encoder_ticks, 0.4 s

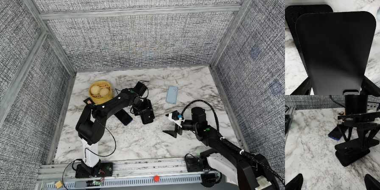R joints 16 58 16 9 -51 -29, 205 -108 133, 29 89 -35, 96 -29 5, 94. L joints -37 113 83 -43 18 -49, 313 -3 80, 4 -42 -91, 14 -90 42, 74. Camera -117 21 921, 55 -1 -83, -5 -100 -3
2229,2704,2228,2150,1462,1718,94,1622,3334,2996,1558,2253,1489,74

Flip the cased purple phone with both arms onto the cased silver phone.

2232,2713,2216,2134,1460,1719,94,1559,3482,3220,1311,2087,1423,60
